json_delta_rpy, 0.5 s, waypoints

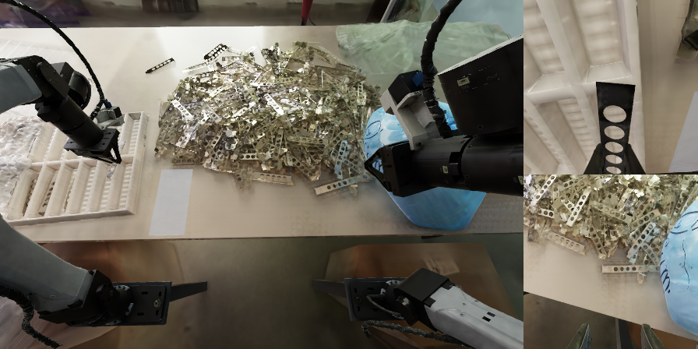R 217 -208 261, 47 13 -87, 27 -96 0, 40. L 336 378 73, -9 -2 -100, -8 -100 2, 17. Camera 54 -7 568, 42 -1 -91, -2 -100 0

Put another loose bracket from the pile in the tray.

{"right": {"position": {"x": 0.0, "y": 0.0, "z": 0.2}}, "left": {"position": {"x": -44.6, "y": 75.3, "z": -6.2}, "rotation": {"roll": 1.3, "pitch": -0.1, "yaw": 8.7}, "grip": 0.02}}
